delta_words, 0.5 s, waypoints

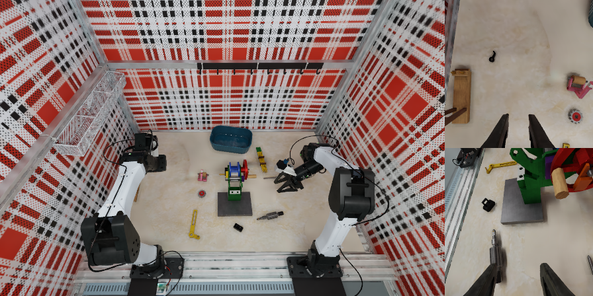R 245 760 416, -76 62 -21, -7 24 97, 45. L -280 701 487, -5 85 53, 100 1 9, 22. Camera 895, 0 77 64, 100 0 0

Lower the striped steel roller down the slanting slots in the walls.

R right 55 down 71 near 71 tipaway 17 ccw 12 tipright 18 open 1 L right 0 open 1
